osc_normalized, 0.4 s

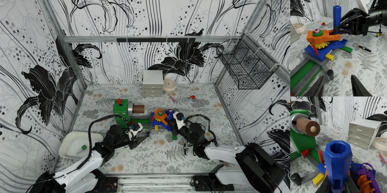R 302 -92 154, 78 60 -18, 61 -79 0, 24. L 216 72 152, 43 -83 -36, -88 -47 0, 43. Camera -125 60 884, 64 -1 -77, -1 -100 0

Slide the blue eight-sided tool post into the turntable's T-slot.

[0.011, 0.010, -0.003, -0.016, 0.012, 0.000, 0.82, 0.000, 0.000, 0.000, 0.000, 0.000, 0.000, 0.09]
